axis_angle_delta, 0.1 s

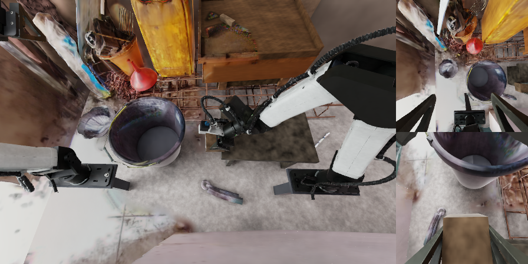R 165 -45 269, -4 59 -80, 100 3 -3, 71. L 275 444 634, 48 -1 -88, -1 -100 0, 94. Camera -88 -2 872, 43 3 -90, 3 -100 -1

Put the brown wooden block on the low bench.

right position: 1.6 -3.1 0.9; rotation: -0.48 0.77 -0.42 2.1; gripper: 5.7
left position: 0.0 0.0 0.0
